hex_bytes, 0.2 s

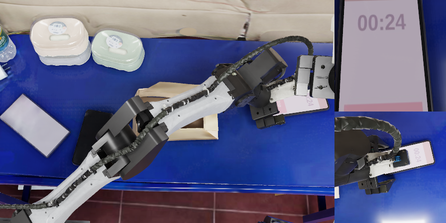R 275 611 290, 3 90 44, 100 0 -7, 93. L 272 900 356, 64 77 7, 12 0 -99, 93. Camera 917, 0 94 35, 100 0 0

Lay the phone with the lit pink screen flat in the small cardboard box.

8008008008008008000007FC7FE7FE7F07FB806000
